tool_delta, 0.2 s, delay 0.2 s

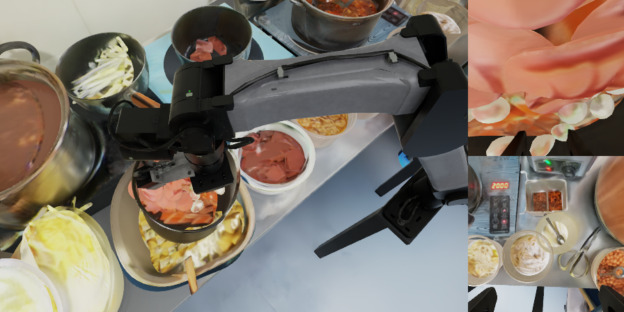R 615 277 721, -31 89 34, 76 1 66, 92. L -47 487 217, -4 98 18, -31 -18 93, 37. Camera 591, 0 89 45, 100 0 0

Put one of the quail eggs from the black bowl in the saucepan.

R500500500500500500501 L503510491500504501501
